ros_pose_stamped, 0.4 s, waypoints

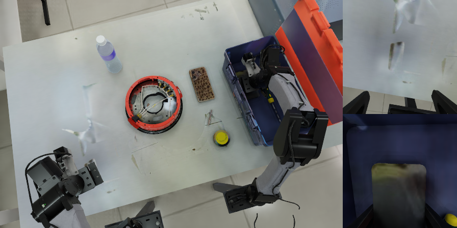R 429 -355 21, 28 2 -96, 4 -100 -1, 64. L 219 326 162, 24 4 -97, 20 -98 1, 89. Camera 153 49 949, 24 -7 -97, -26 -97 0
right_pose: {position: {x: 0.4290, y: -0.3552, z: 0.0207}, orientation: {x: -0.989, y: -0.021, z: -0.144, w: 0.006}}
right_gripper: {position: 0.0644}
left_pose: {position: {x: 0.2193, y: 0.3264, z: 0.1621}, orientation: {x: -0.988, y: -0.100, z: -0.121, w: 0.009}}
left_gripper: {position: 0.0893}

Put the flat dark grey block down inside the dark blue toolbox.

right_pose: {position: {x: 0.4464, y: -0.3638, z: 0.0212}, orientation: {x: -0.985, y: -0.025, z: -0.173, w: 0.004}}
right_gripper: {position: 0.0786}
left_pose: {position: {x: 0.2194, y: 0.3265, z: 0.1622}, orientation: {x: -0.987, y: -0.100, z: -0.122, w: 0.009}}
left_gripper: {position: 0.0902}
